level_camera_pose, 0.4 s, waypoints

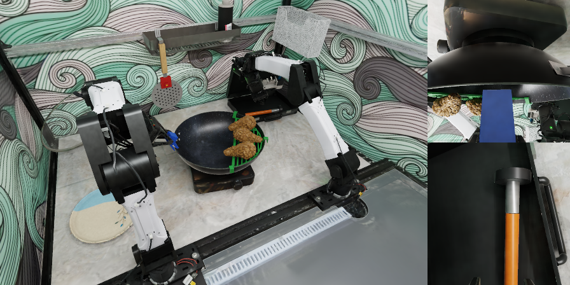R 222 563 984, 41 84 35, 17 31 -93, 30. L -142 448 555, 65 69 33, -46 0 89, 24. Camera 665, 0 64 77, 100 1 0
R555641496541584535517531407030 L464612389565569533454500589024

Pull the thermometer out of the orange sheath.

R559643496548581534517530406030 L464612389565569533454500589000
